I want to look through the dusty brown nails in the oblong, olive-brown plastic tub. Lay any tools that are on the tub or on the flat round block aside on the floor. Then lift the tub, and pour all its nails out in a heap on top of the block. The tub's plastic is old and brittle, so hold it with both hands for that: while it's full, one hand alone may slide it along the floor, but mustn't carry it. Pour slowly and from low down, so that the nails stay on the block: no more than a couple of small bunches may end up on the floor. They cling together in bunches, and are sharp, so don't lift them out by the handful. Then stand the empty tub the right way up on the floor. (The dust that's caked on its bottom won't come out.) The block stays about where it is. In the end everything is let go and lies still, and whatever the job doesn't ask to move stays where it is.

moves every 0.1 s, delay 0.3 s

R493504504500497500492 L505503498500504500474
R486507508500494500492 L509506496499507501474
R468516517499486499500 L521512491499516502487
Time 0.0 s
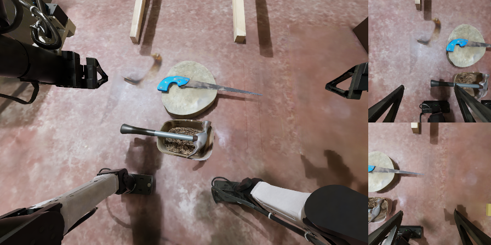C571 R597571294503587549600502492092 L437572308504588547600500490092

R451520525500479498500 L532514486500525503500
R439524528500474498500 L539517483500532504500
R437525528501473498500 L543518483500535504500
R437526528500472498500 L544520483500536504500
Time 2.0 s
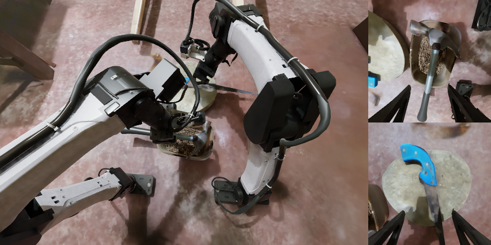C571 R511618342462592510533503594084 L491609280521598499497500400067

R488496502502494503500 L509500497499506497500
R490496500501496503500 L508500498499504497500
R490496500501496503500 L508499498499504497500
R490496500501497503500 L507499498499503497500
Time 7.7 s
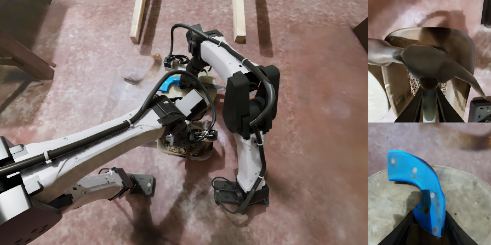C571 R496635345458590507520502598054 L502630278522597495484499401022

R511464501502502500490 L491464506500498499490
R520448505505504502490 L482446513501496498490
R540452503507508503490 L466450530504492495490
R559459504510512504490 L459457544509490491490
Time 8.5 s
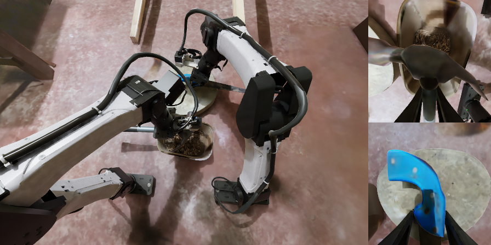C571 R515623339461592509533505594054 L483621287519598493500493400022

R569492490506509502490 L441482540506494496490
R568490491507509502490 L442483544507494496490
R568490491508509502490 L441484546507494496490
R567492489507508502490 L439484545506494497490
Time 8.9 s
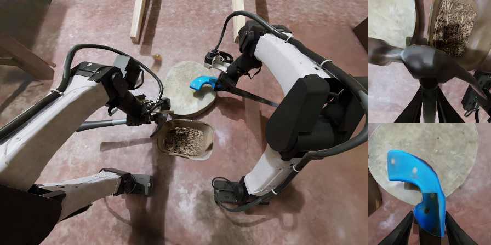C571 R541624333464592513549507587054 L460621298520598497515494401022

R566493490507508502490 L439489544506493498490
R566495489507508502490 L439494544507493498490
R555513490506506502490 L455516534506495498490
R544531492505504502490 L471536527506498499490
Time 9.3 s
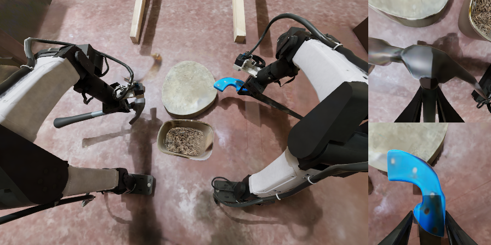C571 R566624328467592520563505578054 L438621311522598500528494404022

R522545497505500502490 L490545516505500498490
R506554501503497503490 L501549502501501497490
R496552500501496504490 L504541497499500496490
R495545500501497504490 L503531501500500497490
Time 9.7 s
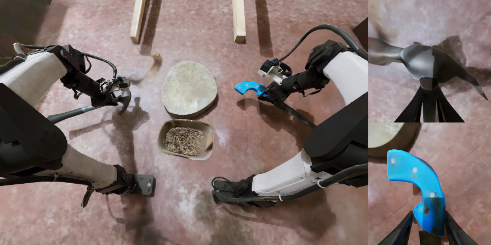C571 R584630324472592528571501571054 L424634320520598507533500406022

R496531502502497504490 L502517504502499497490
R497521503502497504490 L502509505502499498490
R497513504503497503490 L502501504502499498490
R497509504503498503490 L502501503
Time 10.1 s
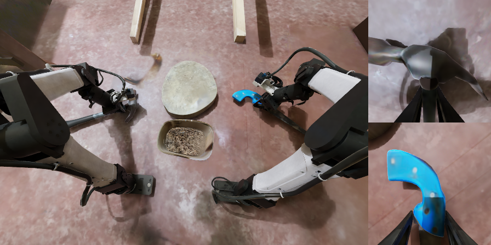C571 R584644323470592526570502571054 L425648318522598504532497405022

R497507504503498503490 L502501503
R497507504503498503490 L502501503
R497507504503498503490 L502501503
R497507503503498503490 L502501503
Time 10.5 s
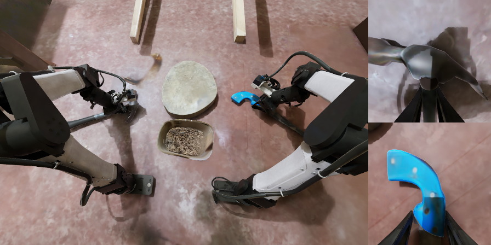C571 R584646323470592526570503572054 L425648318522597505532497405022

R496506501502498503490 L502501503
R497503501 L502501503
R498501502 L502501503
R498501502 L502501503
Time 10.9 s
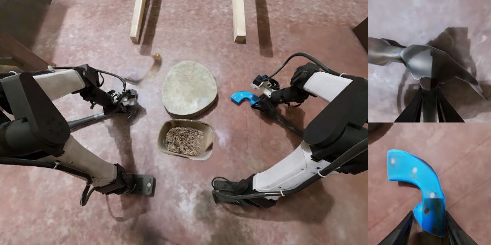C571 R583647323469591527569503572054 L425648318522597505532497405022

R498500502 L502501503
R498500501 L502501503
R498499501 L502501503
R499499501 L502501503
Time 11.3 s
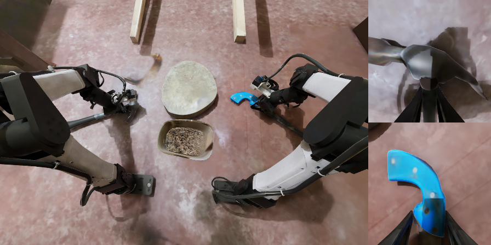C571 R583648324468591527569503573054 L425648318522597505532497405022

L502501503
L502501503
L502501503
L502501503
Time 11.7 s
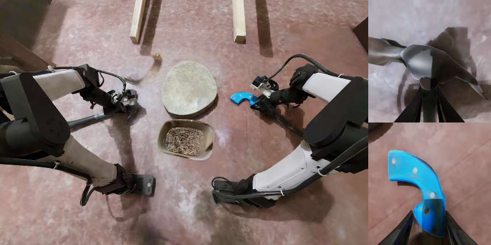C571 R583648324467591527568503573054 L425648318522597505532497405022

L502501503
L502501503
R500499501500500500520 L502501503501499498520
R500499500500500500520 L502501503501499498520
R501499500500500499517 L502501503501499498517
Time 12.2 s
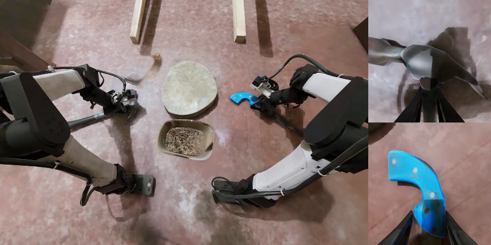C571 R583648324467590527568503573054 L425648318522597505532497405022

R505501499498501497500
R506502498498501496500
R506502498498502496500
R505502498498502496500 L499502499
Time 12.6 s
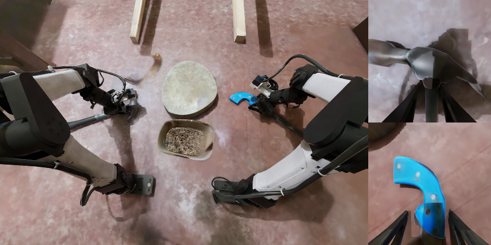C571 R581647324464589529567503574073 L425648320523597507532499405040

R504501498498501497500 L499502499
R502492498 L499493499
R501482499 L499484499
R501458501 L498461501
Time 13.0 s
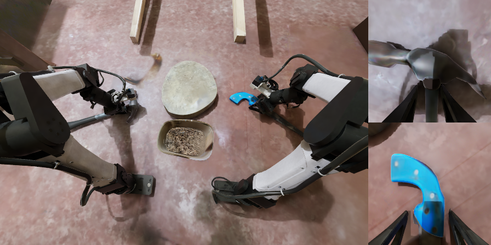C571 R583648324466590528567502574073 L426648320524597507532499405040

R503434505 L497438506
R497418503504505498500 L500420509506496503500
R489412497503509497500 L505413507507493504500
R471436478497517498500 L524434490501482504500
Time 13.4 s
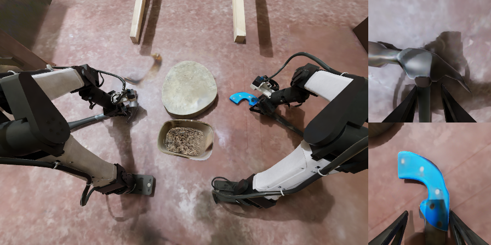C571 R582642321464591521567509573073 L427643316526596499532490406041

R456460465492522499500 L541456478497473504500
R445484451486528502500 L554478464491466504500
R444498444482532504500 L557493453486460503500
R445504442481534504500 L554501450484456503500
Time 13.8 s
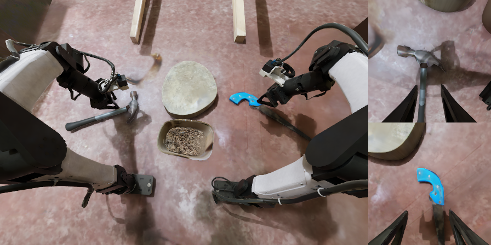C571 R575620316470592525575507565073 L433621314524597504544493411041

R445504443481535503500 L553503450484454504500
R446503444481536503500 L549502454485455504500
R447503443481537503500 L546502458486456504500
R451504445481536503500 L537501465488461504500
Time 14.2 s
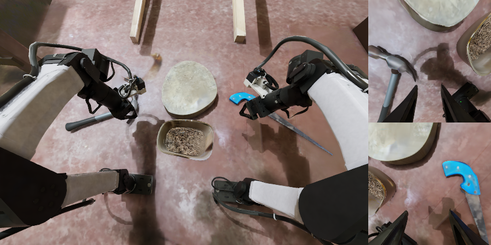C571 R555620298473595516589519541073 L453621298524597497572480433041

R453505448482535502500 L531501471491466504500
R462504457484532501500 L522499481495474503500
R469504463486529501500 L515498487497480502500
R481503474490523500500 L507497494499487501500
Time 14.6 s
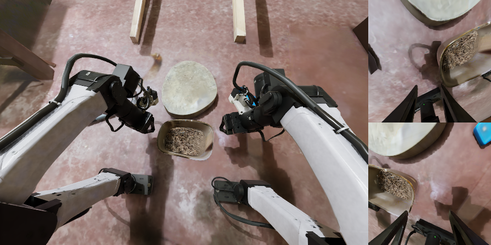C571 R536621282473596506596526511073 L467623285522597490591476465041

R488503480492518500500 L503497497500493501500
R495502487495512500500 L502497499502497500500
R499502491496507499500 L502497499
R500502493498504499500 L501497499
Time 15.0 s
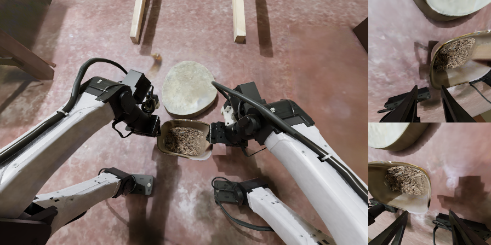C571 R527621273473596502595527487073 L471623282522597489595476482041

R500502493 L501497498
R501502493 L500498499
R501502493
R501501495
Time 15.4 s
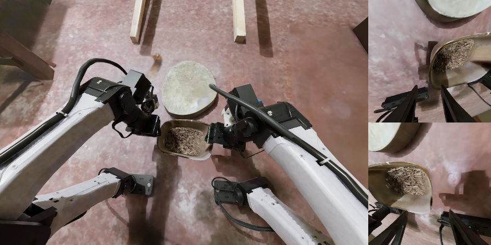C571 R527622272473596501594527480073 L471622281523597490596476483041

R501500497
R501500498
hold
hold
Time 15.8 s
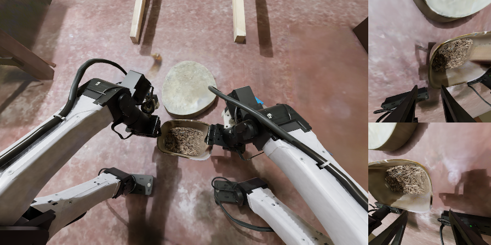C571 R527622271473596501594527480073 L471622281523597491595476482041

R499505500498499501473 L500504501498501502505
R498509501495498501473 L501509501495502502505
R496521502489497502487 L504520501490503503500
R494531503485495503500 L506529501485504503500
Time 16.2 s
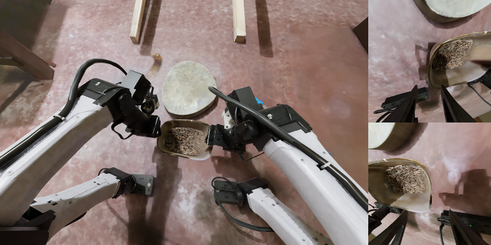C571 R527622271473596501594526480060 L471622281522597491595476482043

R491534503485494505500 L508532500484505503500
R490533503486494506500 L509530500484505501500
R490527502488495507500 L510523501487504499500
R491523503490496507500 L511518503489504498500
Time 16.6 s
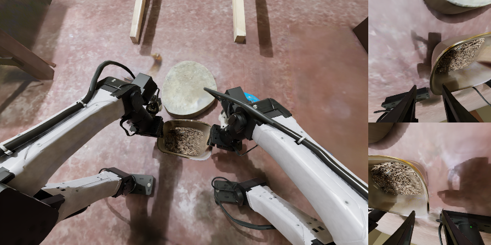C571 R526631270475596485595522479047 L471631281516596477596480483045

R492515503493497506500 L511510505494503497500
R494510504496498506500 L511506507496502496500
R495504506499499505500 L510501507499501496500
R495502507501500505500 L509499508499501496500
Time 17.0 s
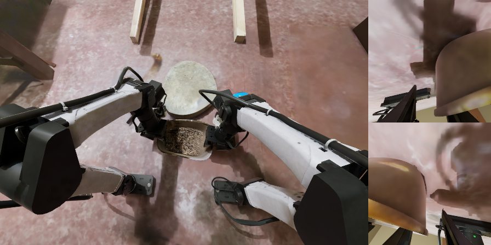C571 R524639269473592470596521480047 L472639279512592462597481482045

R496501507501500504500 L509498508500501496500
R496501507501500504500 L509498508500501496500
R496501506501500504500 L508498507500501497500
R496501506501500504500 L508498507500501497500
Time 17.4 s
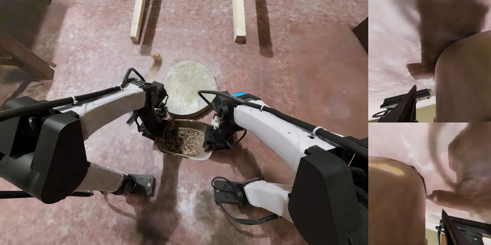C571 R524640269472591469595522480047 L473640279512591461596480482045

R497500505500500503500 L506498506
R498499504 L504499503
R499499504 L502500501
R499498504
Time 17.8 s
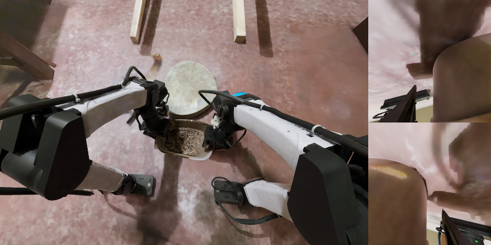C571 R523641270470590469595524480047 L474640280513591462596478481045

R499498504
R499498504
R499499503
hold
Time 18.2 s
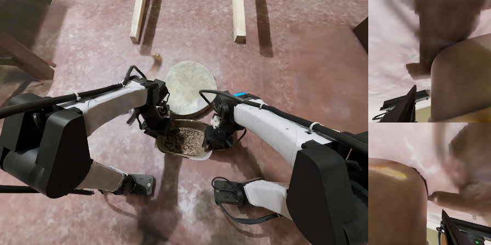C571 R523641270469590469595525480047 L475639281514591461596477481045

hold
R500500500500500500460 L500500500500500500460
R500500500500500500460 L500500500500500500460
R500500500500500500477 L500500500500500500477
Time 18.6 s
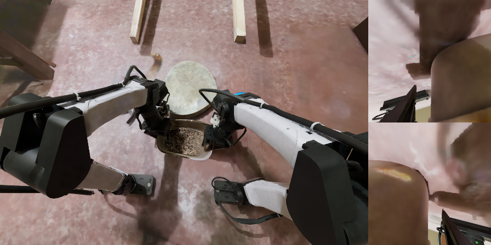C571 R523641271469590469595526481047 L475639281514591461596477481045

R501500499500501499495 L497501500500498501493
L497501500500498501493
L497501499500499502493
L497500499
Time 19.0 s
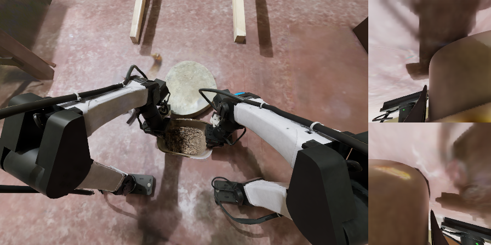C571 R523641271469590470595526481005 L476639281515591462595476480007

L497501499
L497501500
L498501499
L498500499
L498500499
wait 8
L498500499
L498500499
L498500499
L498500499
hold
hold
hold
hold
R500495499502500500496 L499496500501500500494
R500491499503500499496 L500492499503500499494
R500479498508500499496 L500480498508500499494
R500470496511500498496 L499470495511500498493
R499459494515500497496 L499460493515500497494
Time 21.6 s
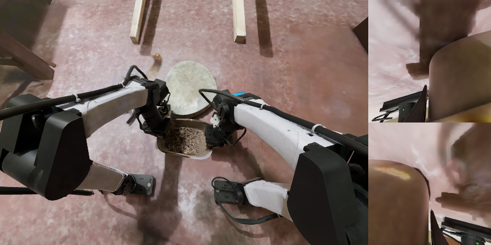C571 R523640271469591472595526481005 L476638281515592464595476479007

R499455494517500496496 L498455493517500497493
R500454501518500496496 L499455500518500496494
R501453510520500496496 L501455508520500495494
R502462531519500496496 L503464530518500496493
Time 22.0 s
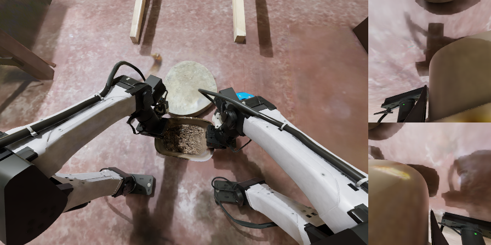C571 R522628269471595487595527485005 L475626278517596478594477476007

R504469548518500496496 L505470548517500496494
R505478560514500496496 L506480560515501497493
R506485566513499497496 L506486566513500497493
R506488569513499497496 L506488569512501497493
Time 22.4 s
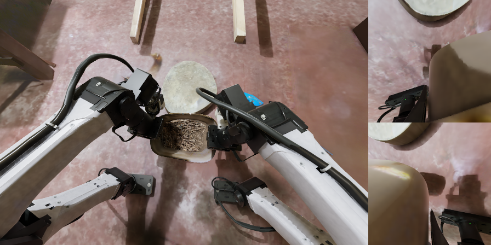C571 R523617273475597504596525490005 L475615282521598496594478472007

R505488569512499497496 L506488569512501497493
R505487570513499497496 L506488569513501497494
R506487570513498497496 L506488569513501497494
R506487570513499497496 L507487569513501497493
